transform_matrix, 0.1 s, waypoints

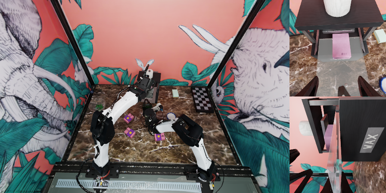R 442 48 150, 99 12 -1, -1 0 -100, 8. L 471 52 220, 73 -10 -68, -16 -99 -2, 69. Camera -115 53 863, 64 1 -77, 2 -100 1
right matrix: 0.119 -0.010 0.993 0.442 -0.993 -0.002 0.119 0.048 0.001 -1.000 -0.010 0.150; gripper: 0.008
left matrix: 0.669 -0.161 0.725 0.471 -0.124 -0.987 -0.104 0.052 0.733 -0.020 -0.680 0.220; gripper: 0.069

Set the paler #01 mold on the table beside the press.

right matrix: 0.111 0.009 0.994 0.413 -0.994 0.024 0.111 0.051 -0.023 -1.000 0.011 0.164; gripper: 0.000
left matrix: 0.646 -0.105 0.756 0.478 -0.076 -0.994 -0.074 0.055 0.759 -0.010 -0.651 0.225; gripper: 0.070
